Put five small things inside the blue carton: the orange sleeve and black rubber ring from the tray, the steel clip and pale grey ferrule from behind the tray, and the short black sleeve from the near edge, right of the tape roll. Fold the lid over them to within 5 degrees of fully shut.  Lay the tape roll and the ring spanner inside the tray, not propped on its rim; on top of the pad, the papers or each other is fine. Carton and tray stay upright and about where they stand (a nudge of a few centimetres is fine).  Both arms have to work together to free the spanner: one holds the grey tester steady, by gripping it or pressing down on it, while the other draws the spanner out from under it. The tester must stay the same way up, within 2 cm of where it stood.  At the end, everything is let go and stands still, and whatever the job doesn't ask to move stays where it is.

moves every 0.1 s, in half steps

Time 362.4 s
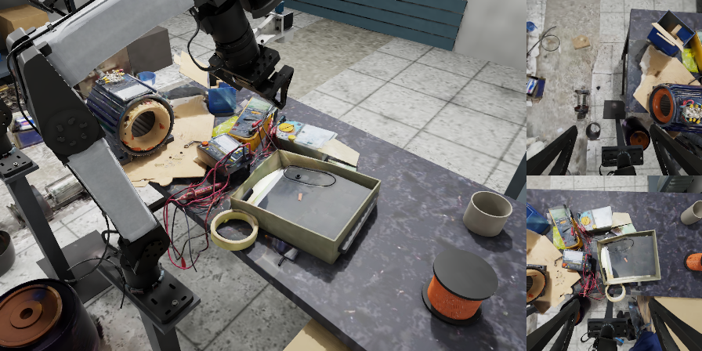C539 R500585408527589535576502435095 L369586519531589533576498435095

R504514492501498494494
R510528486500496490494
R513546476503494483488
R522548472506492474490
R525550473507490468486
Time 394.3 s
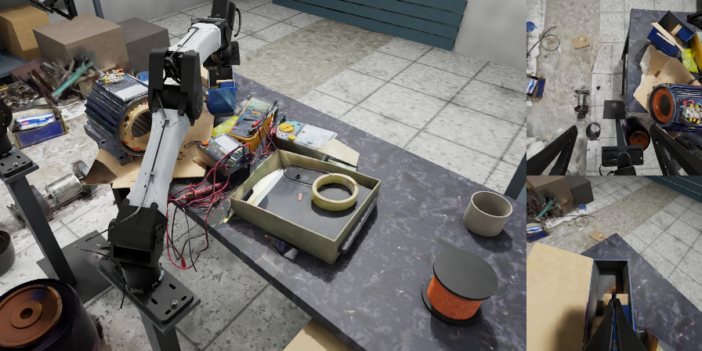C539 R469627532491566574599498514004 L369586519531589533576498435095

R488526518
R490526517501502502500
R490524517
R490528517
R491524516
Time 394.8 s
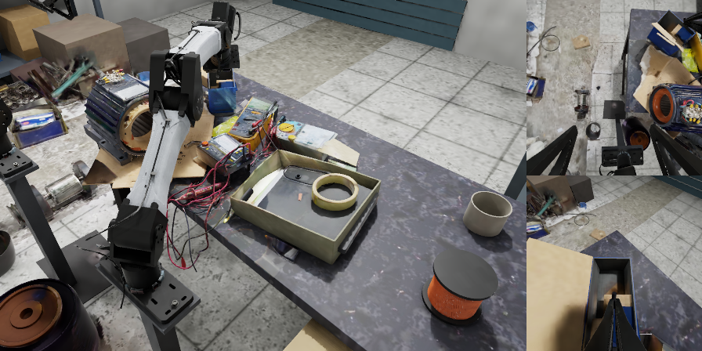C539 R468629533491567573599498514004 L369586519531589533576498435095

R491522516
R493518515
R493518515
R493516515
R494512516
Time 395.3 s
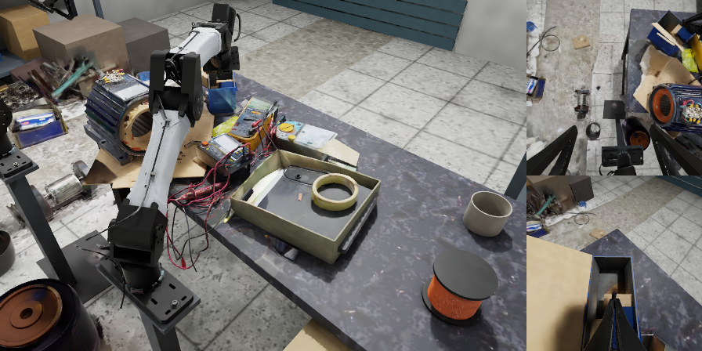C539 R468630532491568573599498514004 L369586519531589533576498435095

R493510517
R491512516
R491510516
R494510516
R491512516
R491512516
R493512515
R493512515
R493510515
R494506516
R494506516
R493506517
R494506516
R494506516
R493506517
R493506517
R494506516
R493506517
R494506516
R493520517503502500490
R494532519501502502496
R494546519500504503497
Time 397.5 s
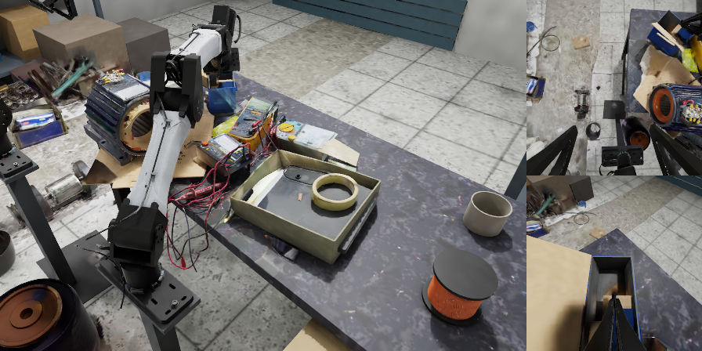C539 R468632533491568573599499514004 L369586519531589533576498435095

R494556516
R495552513497504502497
R496546515
R496536515
R495522513
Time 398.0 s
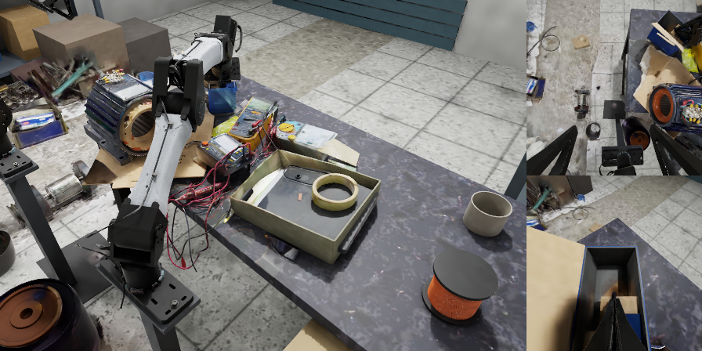C539 R468639533490570570599500513004 L369586519531589533576498435095

R496510515
R496510515
R496510515504504499514
R496510515504504499511
R496510515504504499508
R496510515
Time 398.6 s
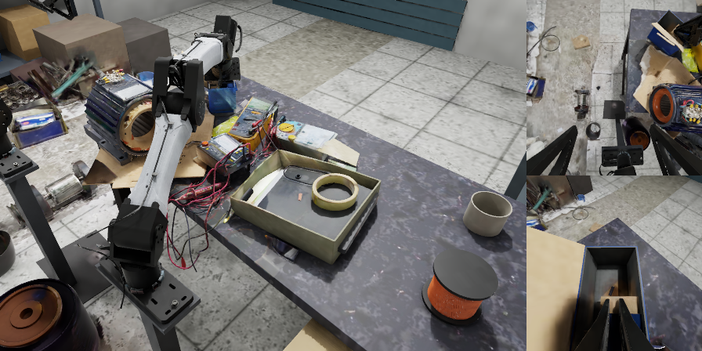C539 R468639533490570570599500513015 L369586519531589533576498435095

R496510515
R495510513
R498482514509502499500
R500458514513502498500
R502422513518502497500
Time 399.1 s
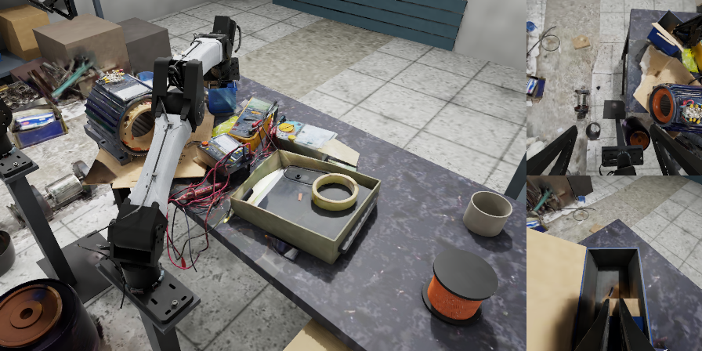C539 R467639534490570571599501513015 L369586519531589533576498435095

R501386512524502496500
R513358505527504493500
R525332497530506491500
R524354496526506492500
R539386485519506492500
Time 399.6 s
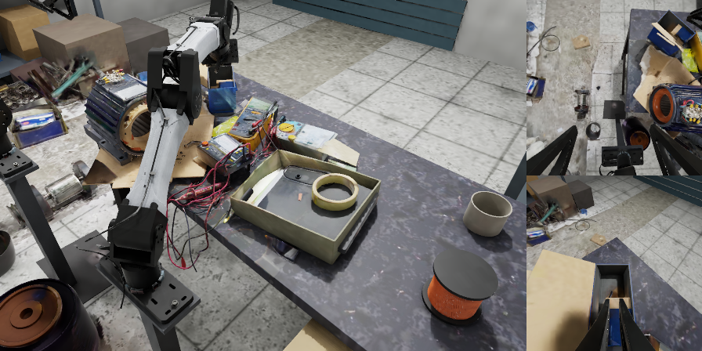C539 R468622533491563577599498513015 L369586519531589533576498435095

R562420477512510489500
R580450464505512489500
R590452457504512488500
R588442455504512485500
R582436457506510484500
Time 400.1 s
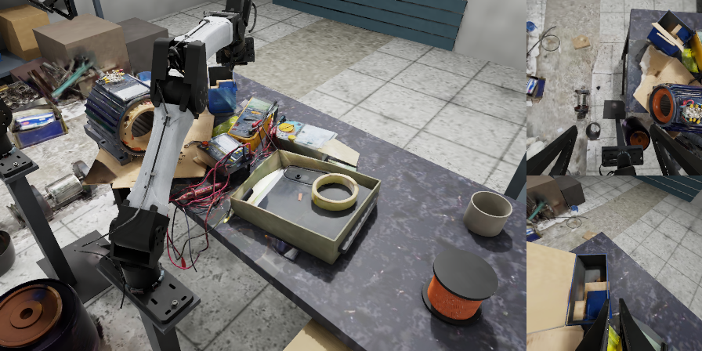C539 R482620526498566575600496507015 L369586519531589533576498435095

R577438453506510484500
R574446446503510483500
R574454441501510484500
R576452442503512483500
R574452441503512483500
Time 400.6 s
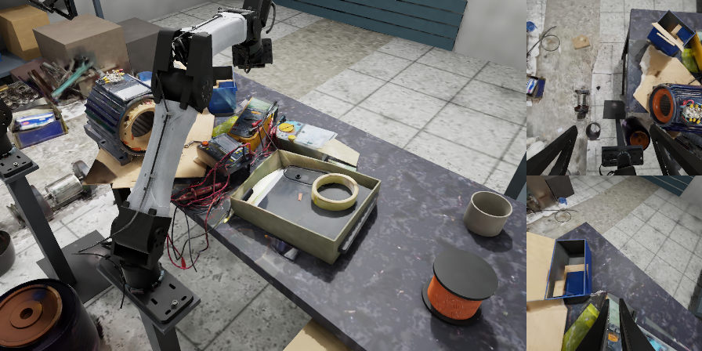C539 R495618514505570572600492501015 L369586519531589533576498435095

R571452441502510482500
R570450439502510482500
R567454436502510482500
R564458431500510483500
R561460430499510484500
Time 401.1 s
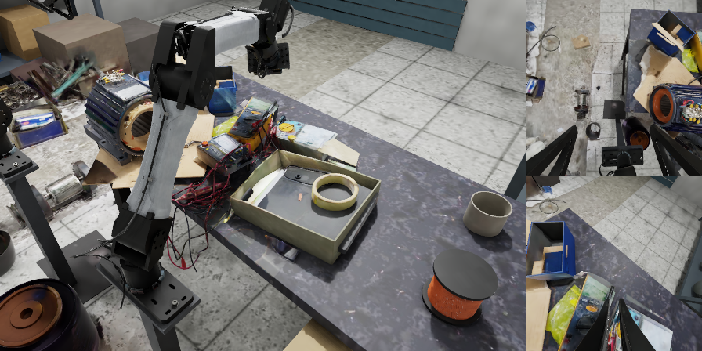C539 R507617501512573568599487496015 L369586519531589533576498435095

R558460430499510484500
R556464427499510484500
R552470420497510485500
R549472420497510485500
R547472421497508485500
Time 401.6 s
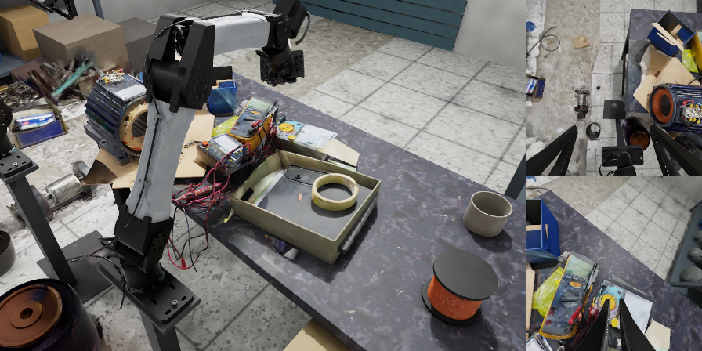C539 R516617486518576563598484491015 L369586519531589533576498435095

R544472420497508485500
R543474419497508485500
R539476417494508485500
R535478417494508485500
R531482415492508486500
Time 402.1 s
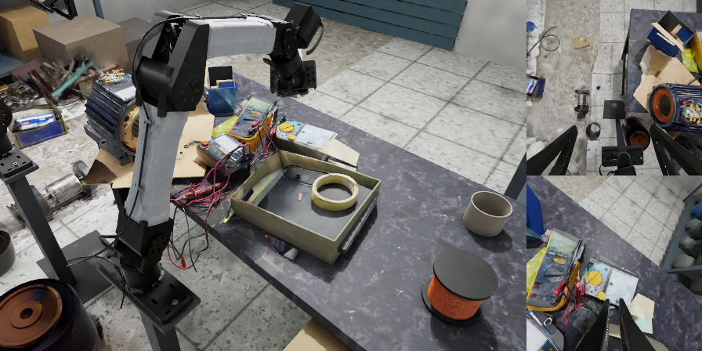C539 R523617470524579557597480487015 L369586519531589533576498435095

R526486411494508487500
R526488411492508489500
R522490409492508489500
R519492411491508487500
R512496409490508490500
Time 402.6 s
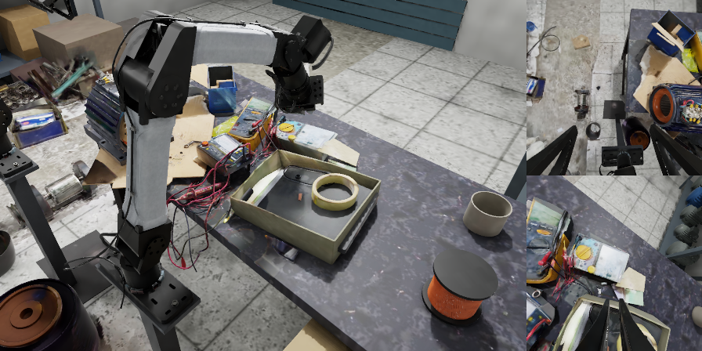C539 R526619452528582551596478484015 L369586519531589533576498435095

R510498410490508490500
R509500411490508490500
R505502409490508490500
R503504410489508491500
R501504411489508491500
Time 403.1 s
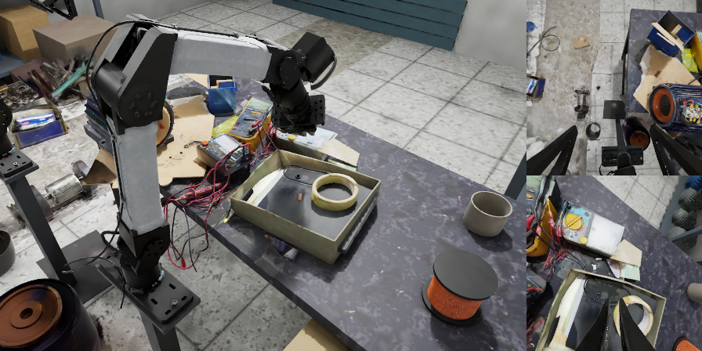C539 R527622435531584544595476480015 L369586519531589533576498435095

R498510413489506491504
R491518414487506495500
R490532422486506498500
R490542429484504501500
R491554445483504507500
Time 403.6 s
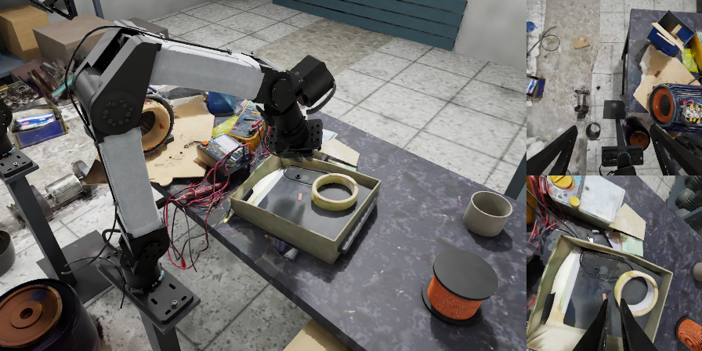C539 R524630420530588536595477478018 L369586519531589533576498435095

R494552460486502508500
R497548471486502508500
R498540480487500506500
R499540484487500506500
R498536487490500507500
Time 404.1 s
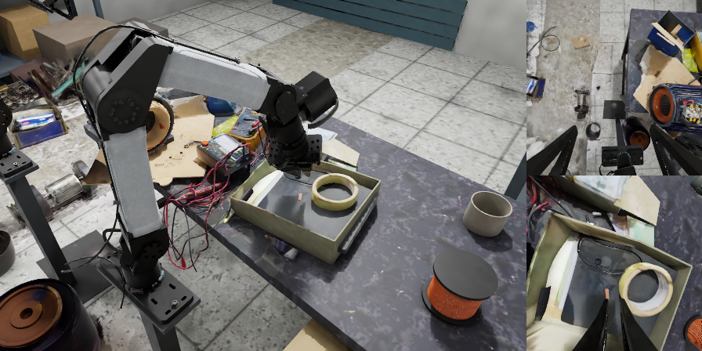C539 R523636417526591531596480479018 L369586519531589533576498435095

R497536485490502507500
R497536485490502507500
R497532485492502506500
R498528487492502503500
R498526487492502503500
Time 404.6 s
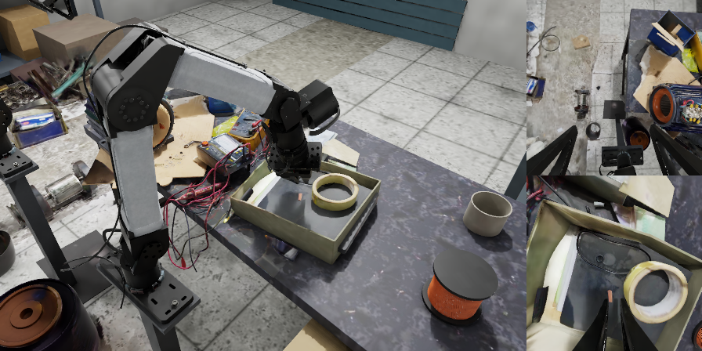C539 R522640416522593529596483479018 L369586519531589533576498435095

R499528488491500504500
R500528490492500506500
R500522490492500503500
R503512491
R503504491
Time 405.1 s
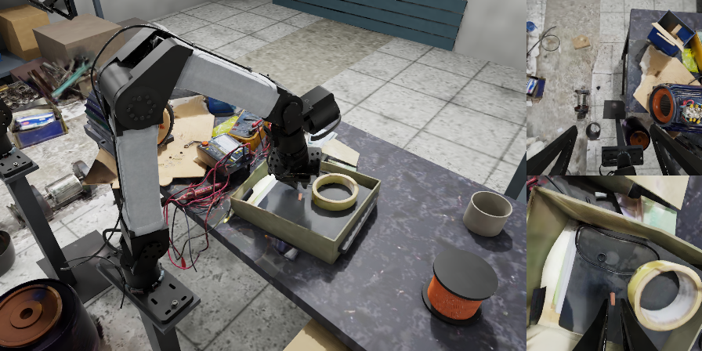C539 R522643416520594527597486480018 L369586519531589533576498435095

R503504491
R503504491
R503504491
R503504491
R503504491
R503504493
R499504496
R499504498
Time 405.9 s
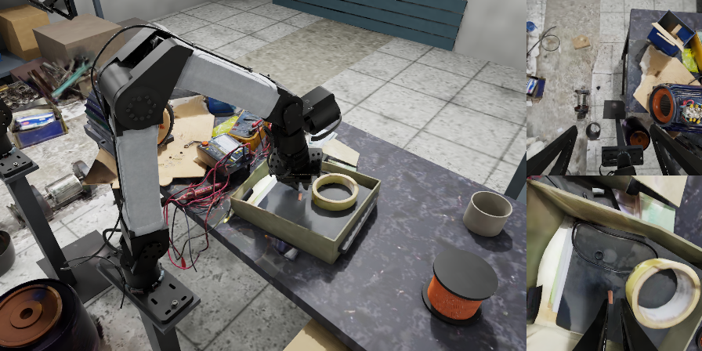C539 R522644415520595525597484480018 L369586519531589533576498435095

R499504498
R499504498
R499504498
R499504498
R499504498
R499504498
R499504498
R499504498
R497504500
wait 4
R499506498
R499512498497498502500
R502514499497496502500
R502516499497494502500
R502512499497494502500
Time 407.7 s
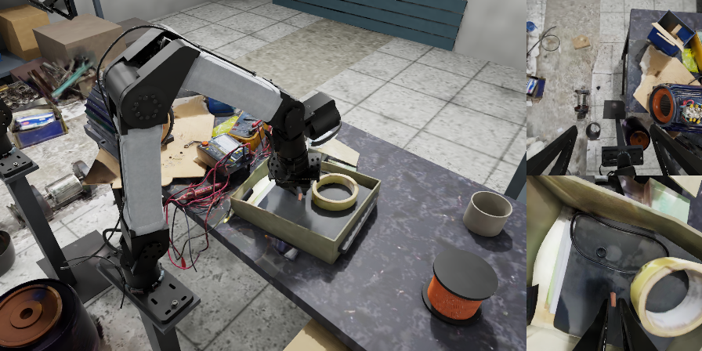C539 R522647414518596523597486482018 L369586519531589533576498435095

R503508500
R503508500500498503500
R503506500
R503506500500500503500
R501504502
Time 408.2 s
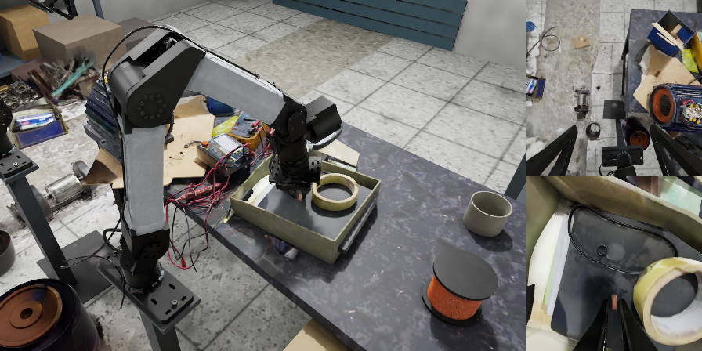C539 R522649414516596522598487483018 L369586519531589533576498435095

R500500500
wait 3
R500500500500500500495
R500500500500500500495
R500500500500500500495
R500500500500500500495
R500500500500500500495
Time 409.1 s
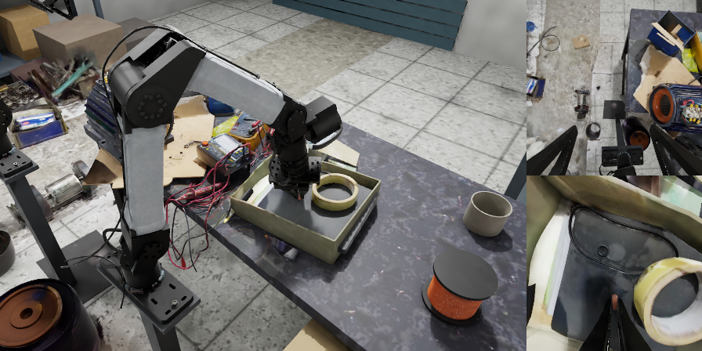C539 R521649414516596522598488483009 L369586519531589533576498435095

R502500499500500500495
R502500499500500500495
R502500499499500498495
R502500499499500498495
hold
R502500499499500498508
hold
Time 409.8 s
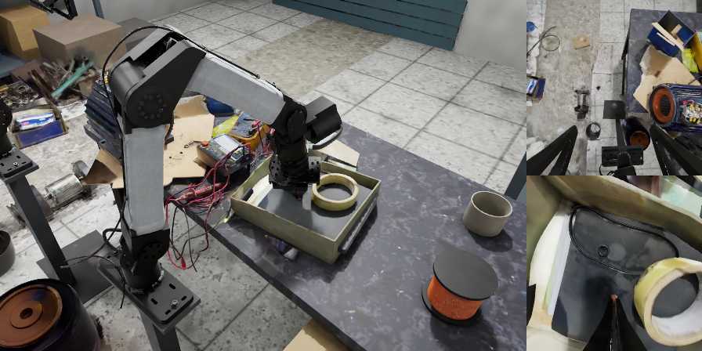C539 R521649414516596522598488483005 L369586519531589533576498435095

hold
R500502500
R500500500
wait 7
R503480500504500495500
R507458503506500488500
R509428506512500479500
R512398511518500473500
R516374523524498468500
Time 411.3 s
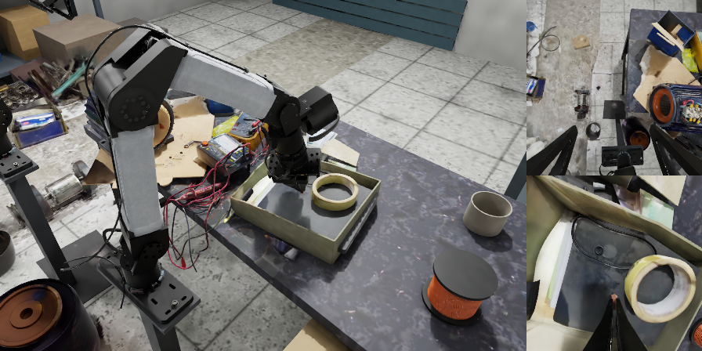C539 R523641414525593526596480482005 L369586519531589533576498435095

R516368530526498467500
R518382546525496473500
R520390564526494477500
R518408582524494486500
R517422591523494491500
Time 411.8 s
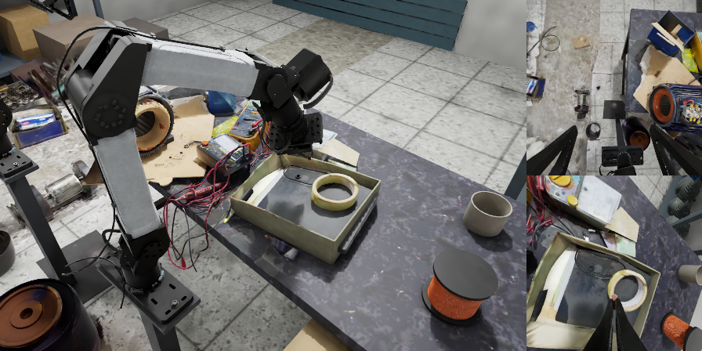C539 R526624422537585537593467483005 L369586519531589533576498435095

R514438597522494497500
R513456598520494501500
R507462600519494503500
R504460604519494503500
R501456607522494504500
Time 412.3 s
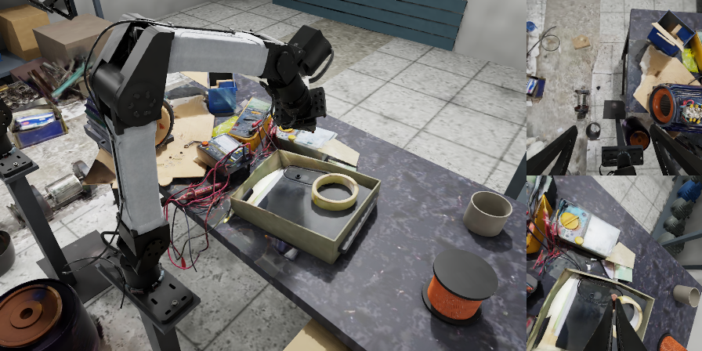C539 R528619439536583544593467485005 L369586519531589533576498435095

R497458604522494504500
R492462603522494507500
R490464605522494507500
R485464608522492507500
R481466606522492507500
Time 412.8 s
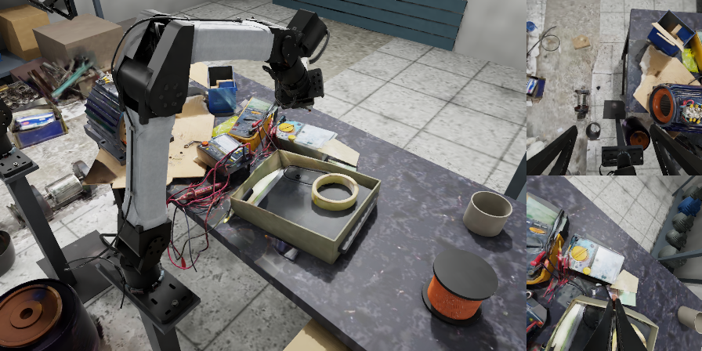C539 R527617457532580551594470487005 L369586519531589533576498435095

R477466604522492507500
R474468603521492510500
R472468603521492510500
R467470603521492510500
R460474601520492511500
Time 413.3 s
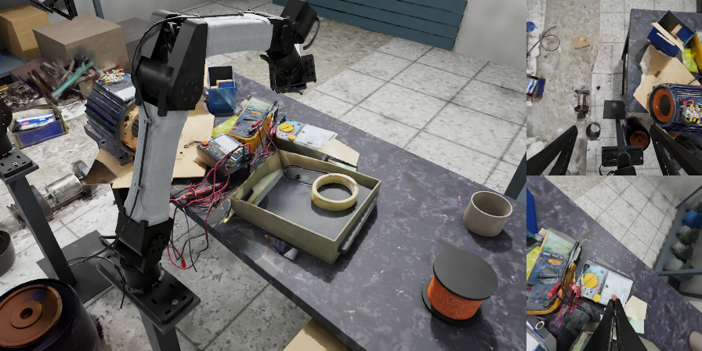C539 R523615475527577558596473490005 L369586519531589533576498435095

R458476600520492511500
R457476599520492511500
R454476595520492511500
R450478593520492511500
R448478593520490511500
